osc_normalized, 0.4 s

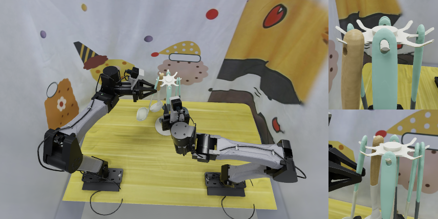R 205 -15 375, 96 26 -8, 26 -96 1, 33. L 303 57 354, 9 -99 -6, -100 -9 2, 19. Camera -165 0 926, 54 1 -84, 4 -100 1

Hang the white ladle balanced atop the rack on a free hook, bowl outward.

[0.000, 0.000, 0.000, 0.000, 0.000, 0.000, 0.27, -0.001, 0.001, -0.005, 0.000, 0.000, 0.000, 0.85]
